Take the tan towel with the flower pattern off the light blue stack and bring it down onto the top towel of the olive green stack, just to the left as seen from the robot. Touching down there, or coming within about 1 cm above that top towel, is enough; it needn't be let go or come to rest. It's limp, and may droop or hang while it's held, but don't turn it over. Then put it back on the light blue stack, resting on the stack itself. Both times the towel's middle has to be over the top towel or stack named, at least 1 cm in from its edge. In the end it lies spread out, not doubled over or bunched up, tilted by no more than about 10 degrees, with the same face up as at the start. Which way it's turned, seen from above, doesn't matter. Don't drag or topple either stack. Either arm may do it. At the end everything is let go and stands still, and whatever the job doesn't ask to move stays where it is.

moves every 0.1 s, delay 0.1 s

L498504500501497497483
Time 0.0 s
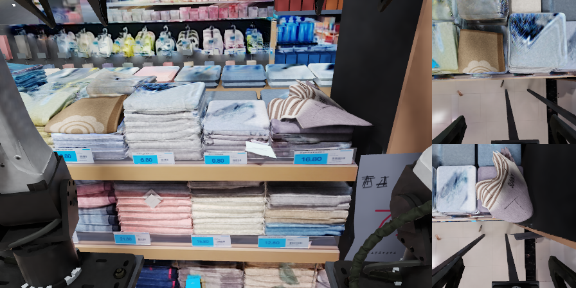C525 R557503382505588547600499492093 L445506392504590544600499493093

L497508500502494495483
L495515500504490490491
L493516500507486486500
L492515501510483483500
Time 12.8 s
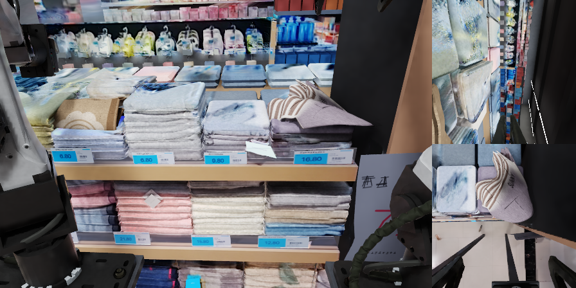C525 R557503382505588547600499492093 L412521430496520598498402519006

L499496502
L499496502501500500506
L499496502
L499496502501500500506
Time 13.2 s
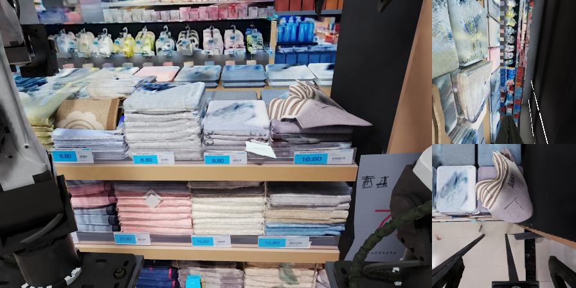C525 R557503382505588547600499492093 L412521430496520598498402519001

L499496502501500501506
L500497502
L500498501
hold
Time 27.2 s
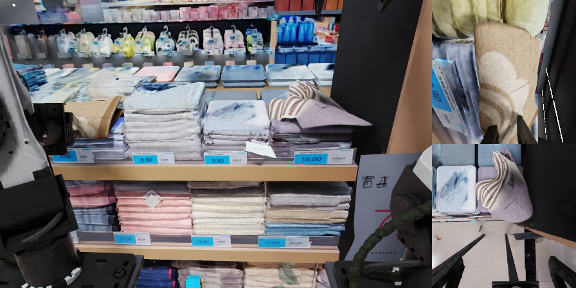C525 R557503382505588547600499492093 L425558408511533594502405533022

L500502499
L500503499
L500502500
L501502500
hold
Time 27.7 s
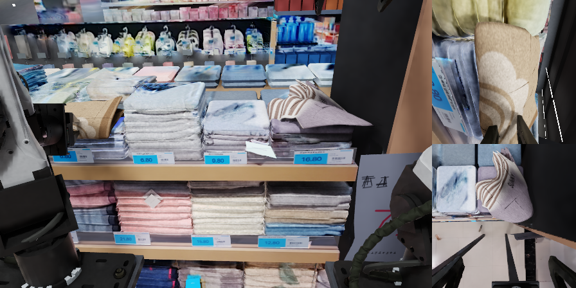C525 R557503382505588547600499492093 L425558408511533594502406533022

hold
L501490500501498500500
L503480501502497500500
L504466502504496500500
L504458504505495500500
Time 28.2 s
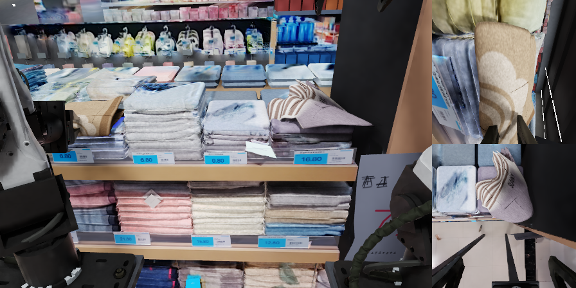C525 R557503382505588547600499492093 L426553408511530595502405530022

L503457507505494499500
L501459510505493498500
L499459515505493498500
L497458518505492498500
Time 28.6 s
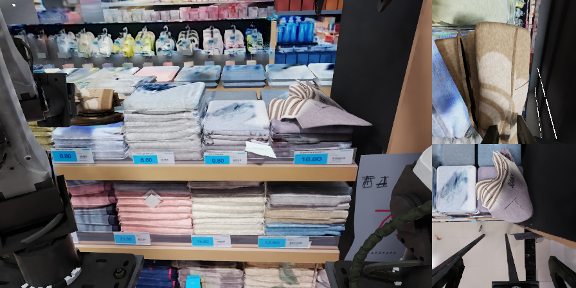C525 R557503382505588547600499492093 L429539411508523597502403523021

L496454521506492499500
L496450521507492499500
L496449521508492500500
L496448520509492500500
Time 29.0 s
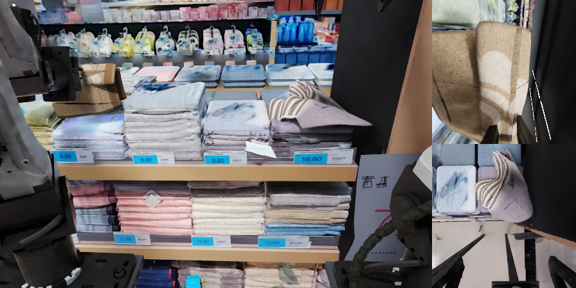C525 R557503382505588547600499492093 L429527419506518598500402518021

L496454516508493500500
L495461513507494500500
L494476507505494500500
L495486503503495500500
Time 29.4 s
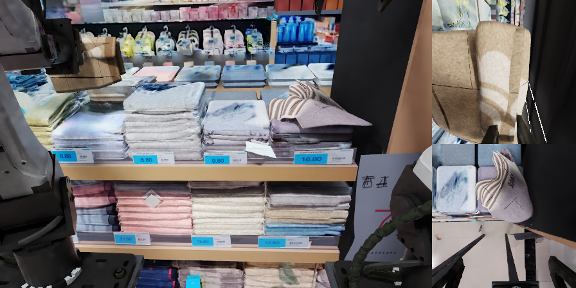C525 R557503382505588547600499492093 L429516423502511599500401512021

L496492501502496500500
L497492501502497500500
L497492501502497500500
L497491501502498500500
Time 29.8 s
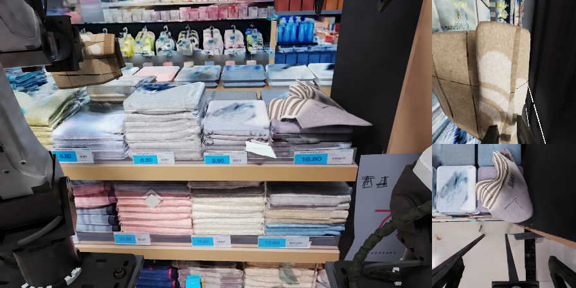C525 R557503382505588547600499492093 L429516423501512599499401512021

L498492501
L498492501
L499494500
L500496500
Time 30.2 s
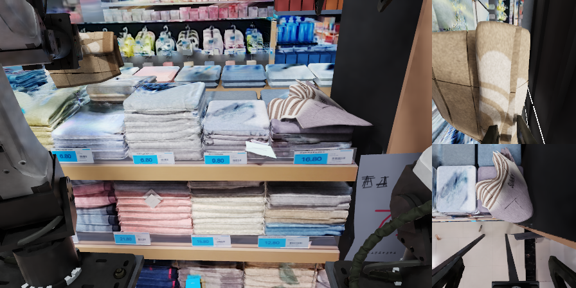C525 R557503382505588547600499492093 L428515424499511599499401511021

L500497500
L501497500
L501497500
hold
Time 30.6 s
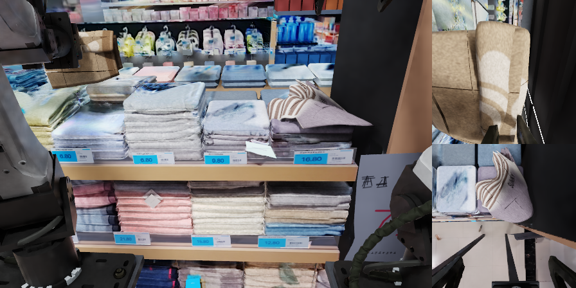C525 R557503382505588547600499492093 L428514424499511599499401511021

hold
hold
hold
hold
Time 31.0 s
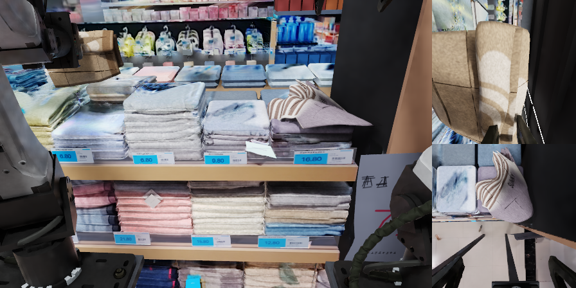C525 R557503382505588547600499492093 L428514424499511599499401511021

hold
hold
hold
hold
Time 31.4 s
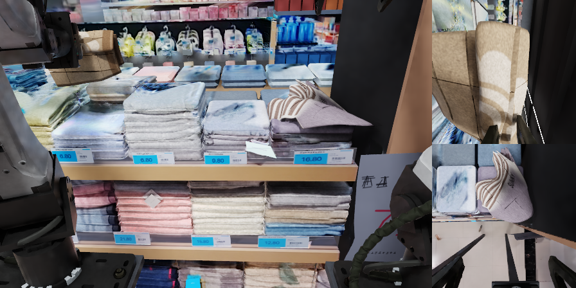C525 R557503382505588547600499492093 L428514424499511599499401511021

hold
hold
hold
hold
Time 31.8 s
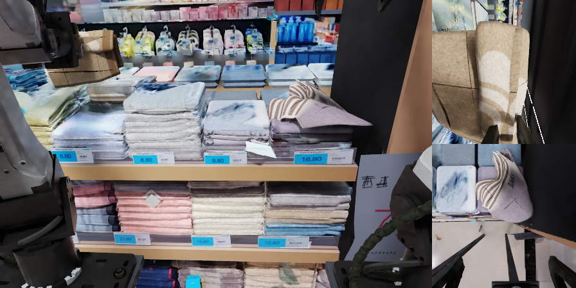C525 R557503382505588547600499492093 L428514424499511599499401511021

hold
hold
hold
hold
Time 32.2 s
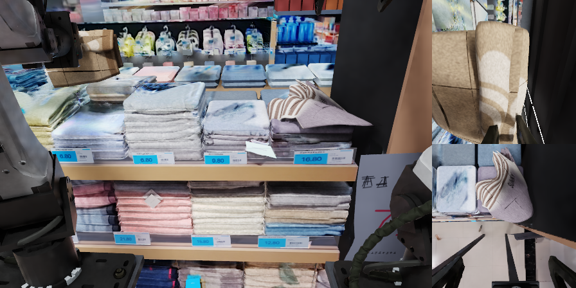C525 R557503382505588547600499492093 L428514424499510599499401510021

hold
hold
hold
hold
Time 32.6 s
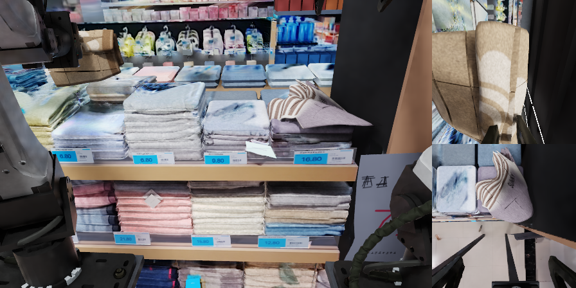C525 R557503382505588547600499492093 L428514424499510599499401510021

hold
hold
hold
hold
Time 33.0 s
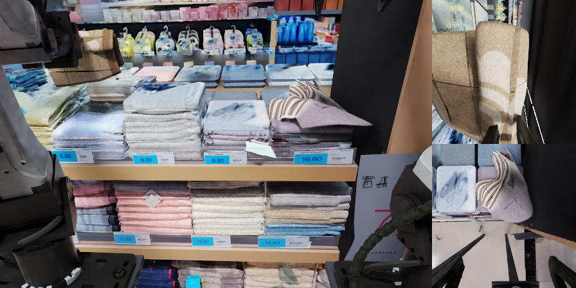C525 R557503382505588547600499492093 L428514424499510599499401510021

hold
hold
hold
hold
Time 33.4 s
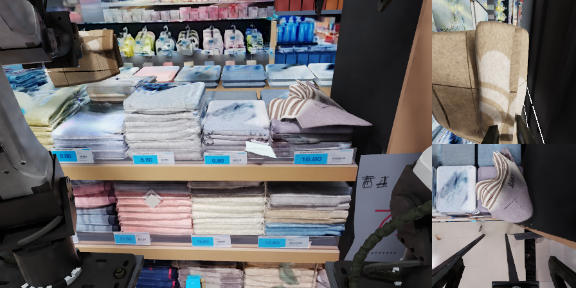C525 R557503382505588547600499492093 L428514424499510599499401510021

hold
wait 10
L489501504
L477502509
L466503516
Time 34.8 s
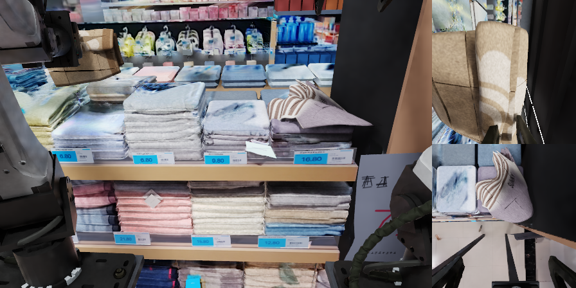C525 R557503382505588547600499492093 L427512425499509600499400509020

L458508519
L465509516
L468508516
L466506516500503501500
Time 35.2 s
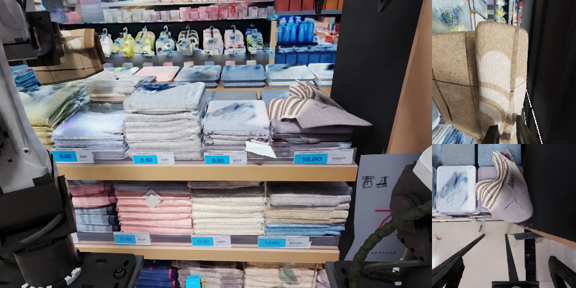C525 R557503382505588547600499492093 L414514430497510599497401510020

L467506516
L465508515
L465510516
L467510515
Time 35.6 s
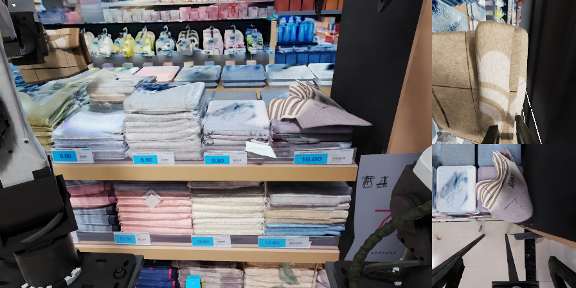C525 R557503382505588547600499492093 L403513436498509600498400509020

L464512514
L462514513
L465514512
L471524497
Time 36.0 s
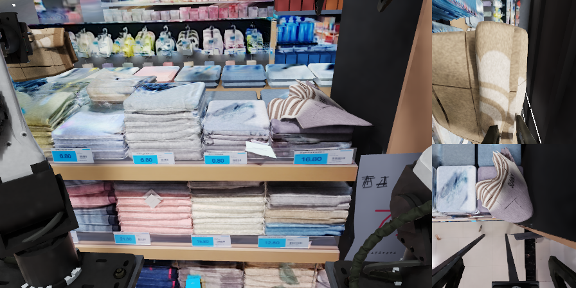C525 R557503382505588547600499492093 L391513441497508600499400508020

L478534482497502500500
L486532482497502500500
L492538476497502499500
L497540472497503499504
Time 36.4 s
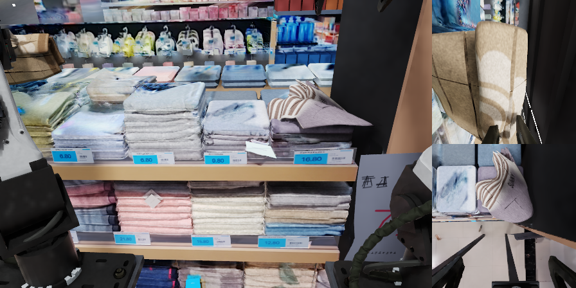C525 R557503382505588547600499492093 L385517437497508600500400508020

L500538474497503498500
L498532473
L500523476
L501522477
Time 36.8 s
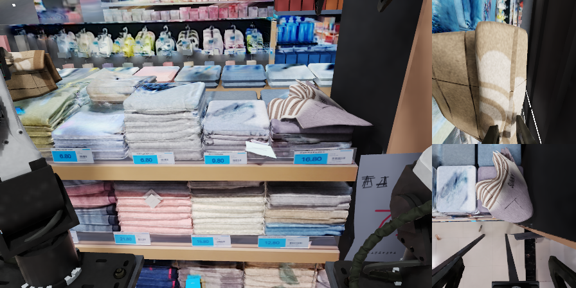C525 R557503382505588547600499492093 L384526429498510600497400510020

L501520478
L501516483
L502514485
L502514486
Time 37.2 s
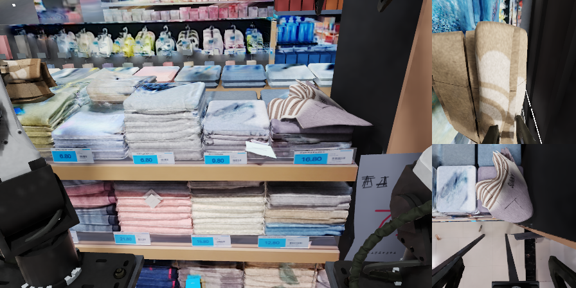C525 R557503382505588547600499492093 L384528425499509600498400509020

L502516485
L501517485
L501517485
L501517486
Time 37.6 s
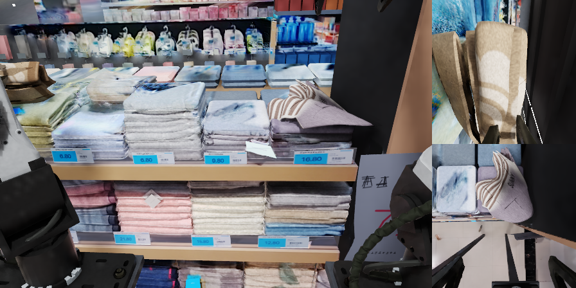C525 R557503382505588547600499492093 L383530423499508600499400508020

L502515488
L502514490
L502513492
L502513492
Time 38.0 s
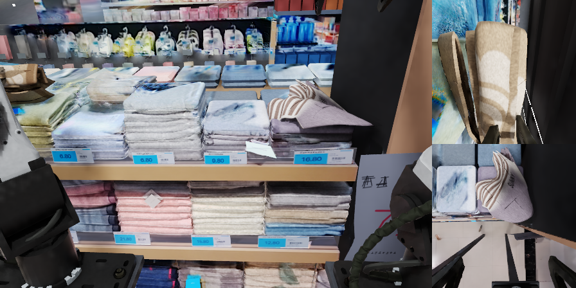C525 R557503382505588547600499492093 L383530421499508600499400508020

L502513493
L502513493
L502511494
L501507496
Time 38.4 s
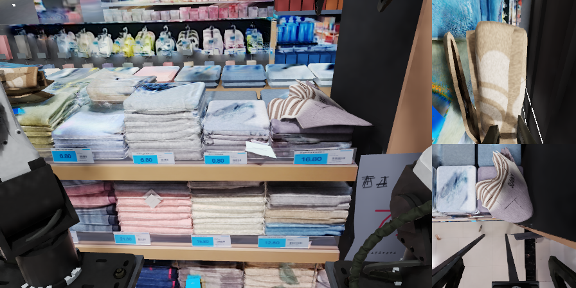C525 R557503382505588547600499492093 L384533420499509600498400509020

L501504498
L501502500
L501502500
L500502500
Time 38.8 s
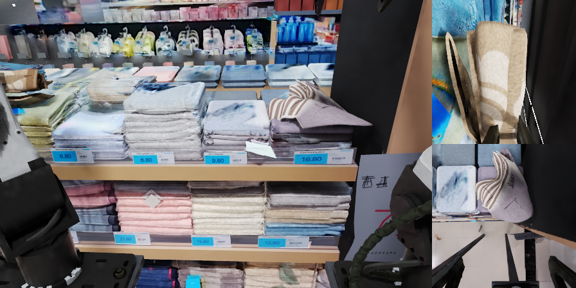C525 R557503382505588547600499492093 L384533420500509600498400509020

hold
hold
hold
hold
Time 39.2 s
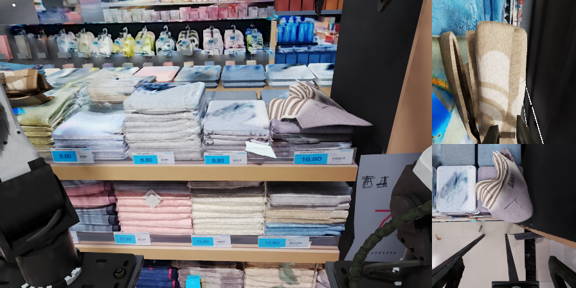C525 R557503382505588547600499492093 L384533419500509600498400509020

hold
hold
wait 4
L500489506
L501478512
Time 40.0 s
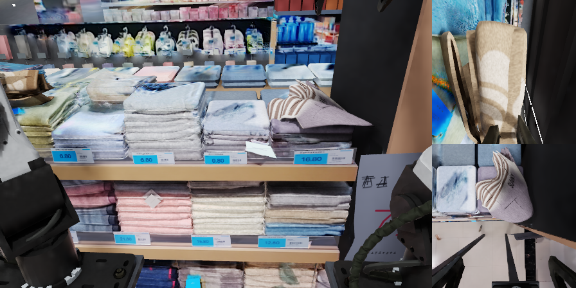C525 R557503382505588547600499492093 L384534419500510599497401510020

L503458523
L504440531502499502500
L518446531502499502500
L529463525
